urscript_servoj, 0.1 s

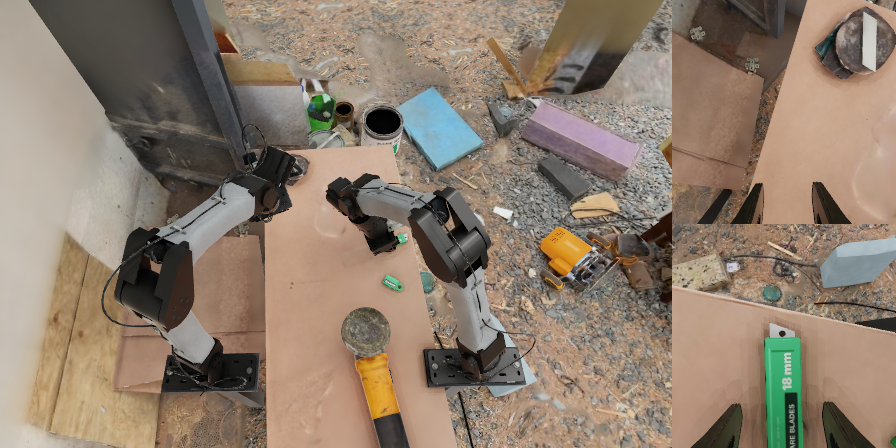R joints 39 121 84 -64 22 114, 310 -123 28, 11 -39 -91, -96 -29 2, 54. L joints -26 96 70 -41 -19 -45, 369 169 119, 47 13 -87, 36 -93 6, 33. Camera -167 -8 967, 49 1 -87, -2 -100 -2
servoj([0.6750, 2.1099, 1.4706, -1.1108, 0.3862, 1.9827]) # right
rq_move(105) # right
servoj([-0.4604, 1.6809, 1.2251, -0.7228, -0.3341, -0.7782]) # left
rq_move(163) # left

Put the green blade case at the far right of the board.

servoj([0.6729, 2.1202, 1.4507, -1.0811, 0.3940, 1.9628]) # right
rq_move(106) # right
rq_move(161) # left
